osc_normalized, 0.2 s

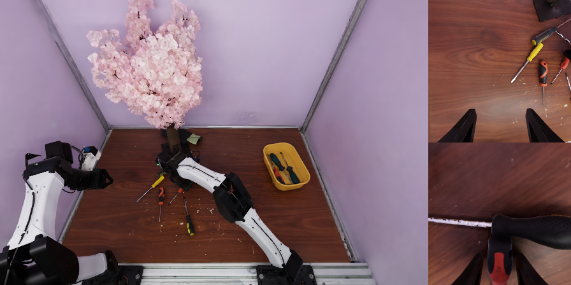R 368 80 17, 28 -6 -96, -56 -82 -11, 36. L 274 363 191, 42 -16 -89, -1 -98 18, 55. Camera -125 -54 860, 66 0 -75, 0 -100 0

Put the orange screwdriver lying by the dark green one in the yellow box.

[0.000, 0.000, 0.000, 0.000, 0.000, 0.000, 0.21, 0.000, 0.000, 0.000, 0.000, 0.000, 0.000, -0.27]
